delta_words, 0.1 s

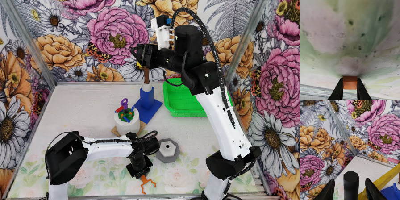R -33 347 507, -76 17 62, 63 43 65, 50. L -31 861 275, 15 96 -22, 84 -1 54, 21. Camera 876, 0 76 65, 100 0 0

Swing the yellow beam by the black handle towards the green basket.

R right 1 down 2 near 1 tipnear 1 close 1 L tipaway 0 close 21
